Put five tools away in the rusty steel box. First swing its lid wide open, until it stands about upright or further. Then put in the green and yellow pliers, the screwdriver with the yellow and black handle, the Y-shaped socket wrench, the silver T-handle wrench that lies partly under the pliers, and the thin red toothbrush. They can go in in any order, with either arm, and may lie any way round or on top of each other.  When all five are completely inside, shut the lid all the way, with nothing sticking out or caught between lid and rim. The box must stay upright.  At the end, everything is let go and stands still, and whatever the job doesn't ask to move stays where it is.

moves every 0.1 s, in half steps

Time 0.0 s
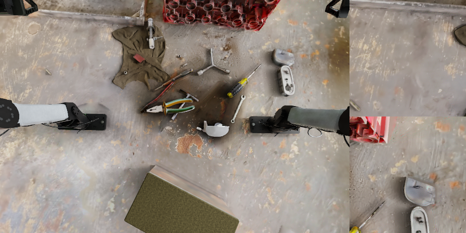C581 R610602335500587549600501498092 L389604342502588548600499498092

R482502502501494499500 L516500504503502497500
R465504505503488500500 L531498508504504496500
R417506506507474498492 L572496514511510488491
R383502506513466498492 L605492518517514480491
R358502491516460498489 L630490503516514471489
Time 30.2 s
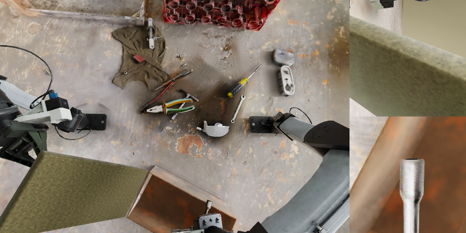C581 R508633185457588481494519598010 L434587235567505426504400497000

R492442453486490514491
R494446466488494513491
R495448473488496513491
R495446476487496510491
R494446477487498510491
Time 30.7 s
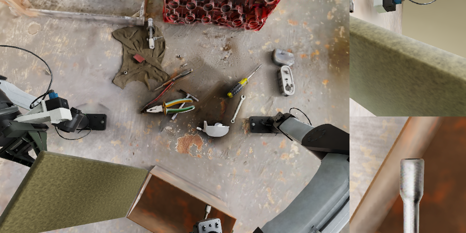C581 R507632183456587479492520598010 L434587235567505426504400497000

R494448477489498512491
R498456484490498510491
R501472493494498506491
R499476499496500504491
R497478500496500504491
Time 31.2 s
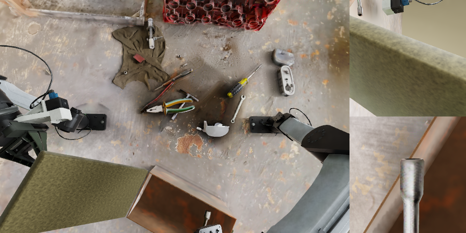C581 R507628180453585475490523597010 L434587235567505426504400497000

R499484501
R500490503
R500490503
R500490503
R500490503
R500490503
R500494503
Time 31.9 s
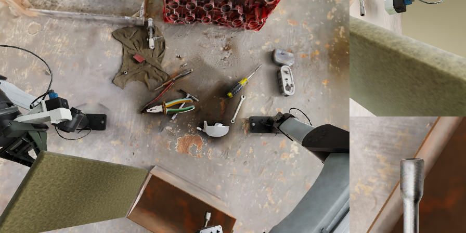C581 R507627180453584474490524597010 L434587235567505426504400497000

hold
hold
hold
hold
R500510500
R500518500501502499491
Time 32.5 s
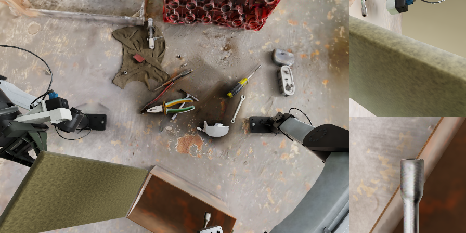C581 R507626179452583473489525596010 L434587235567505426504400497000

R504542501506502494491
R506566506507504490491
R507588507510506487491
R509596508511508486491
R510600507512508484491
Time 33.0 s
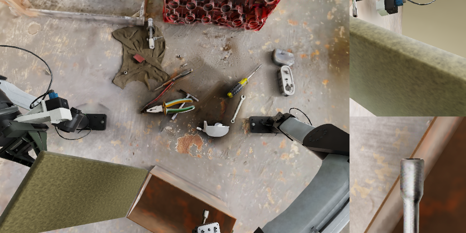C581 R507633179453584475491524597010 L434587235567505426504400497000

R509608505514508483491
R509616505514508483491
R509628505517510480491
R511634508518510478491
R511632508517510480491
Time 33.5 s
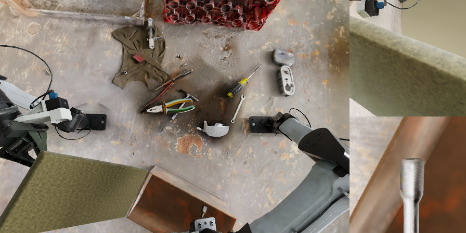C581 R506644179456587478495522597010 L434587235567505426504400497000

R513628510517510483491
R516624512517512483491
R517624514518512481491
R517624514518512481491
R516624515517512483491
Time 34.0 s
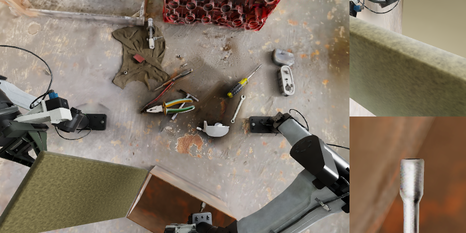C581 R507659179461591483501519598010 L434587235567505426504400497000

R517622517518514484491
R519614518518512484491
R519606518517512486491
R517592517514510488491
R516580518514508488491
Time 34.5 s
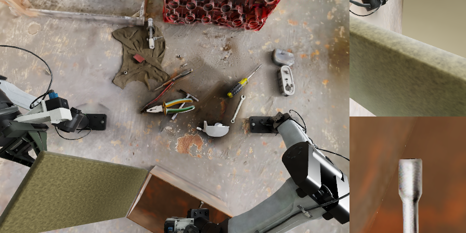C581 R507669179464593487505516599010 L434587235567505426504400497000

R516570518513508490491
R517564517513506490491
R517560517513506493491
R516560515513506493491
R517560517513506493491
R516558515513506493491
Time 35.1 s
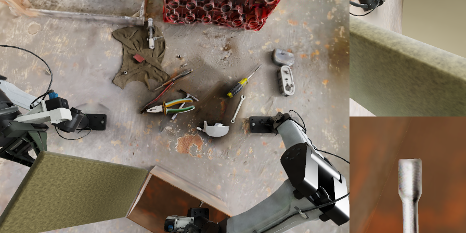C581 R508672179465593489507514599010 L434587235567505426504400497000

R514552517511504491491
R509532514508502494491
R503510508
R500502506
R500502506
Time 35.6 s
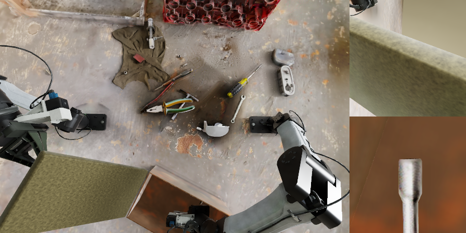C581 R509677181467594493509511599010 L434587235567505426504400497000

R501502504
R501502504
hold
hold
hold
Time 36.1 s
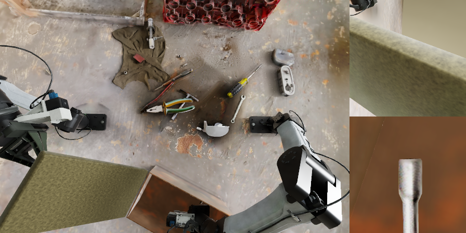C581 R509677181468594493509510599010 L434587235567505426504400497000

R500502500500500500516
R500502500500500500516
R500502500500500500512
hold
hold
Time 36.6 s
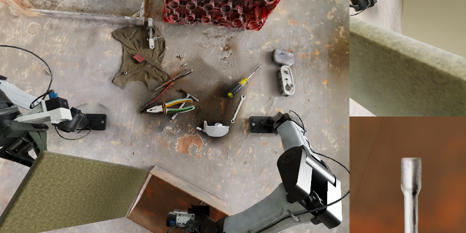C581 R509677181468594493509510599024 L434587235567505426504400497000

hold
R500488500499498501500
R500478500
R499442499496492507500
R496406496492488511500
R490366490486486517500
R487336485482484522500
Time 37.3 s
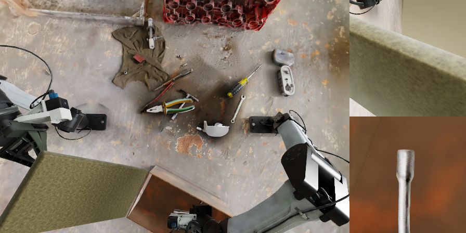C581 R511671183468594494505508600024 L434587235567505426504400497000

R488312483476482527500
R491298486474480530500
R493296513475482529511
R492300537476482527511
R480344578485486519530
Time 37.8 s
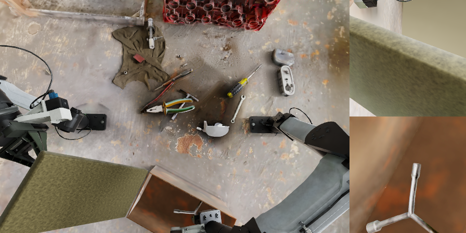C581 R510641187457589483494516598041 L434587235567505426504400497000

R471386608495488511525
R470428629501488504531
R479456638504486499521
R493482640504484496519
R501496637504482496510
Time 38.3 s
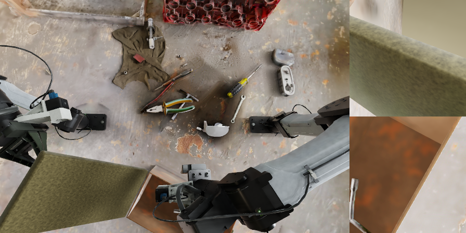C581 R502635218459590488496511599085 L434587235567505426504400497000

R511514633504482493507
R515524628503482494500
R517532624501482493500
R514532621501480496500
R509532620500480497500
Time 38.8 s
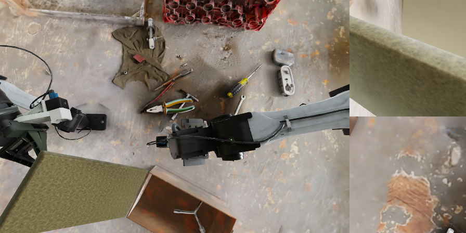C581 R505647250471595495496504600089 L434587235567505426504400497000

R507532620501480499500
R504534620501480499500
R504540620503480497500
R503546609501480496500
R503550598503480494500
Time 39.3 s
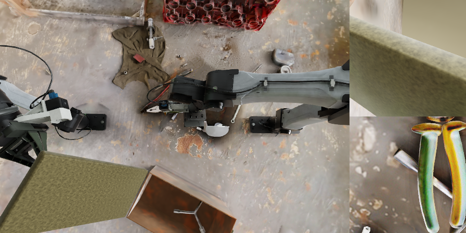C581 R507657279478597499493500600089 L434587235567505426504400497000

R498534565499482499500
R497520541499484501500
R493504513496488504500
R490496499496490507500
R490492493493492507500
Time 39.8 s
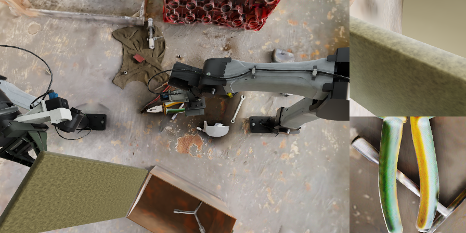C581 R508661288481598500488498599089 L434587235567505426504400497000

R489492492493494507500
R490492493493496507500
R490492493493498507500
R491494495494498506500
R494494494
